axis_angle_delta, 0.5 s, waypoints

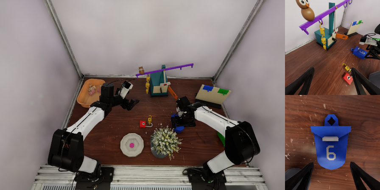R 273 -192 56, 14 1 -99, 11 -99 0, 85. L 378 114 207, 57 -70 -43, -76 -65 6, 90. Camera -147 63 894, 62 -1 -79, 0 -100 2

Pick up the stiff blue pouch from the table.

right position: 0.8 0.2 -3.5; rotation: 0.23 -0.04 -0.97 0.5; gripper: 8.6
left position: 0.0 0.0 0.0; rotation: 0.53 -0.12 0.84 0.1
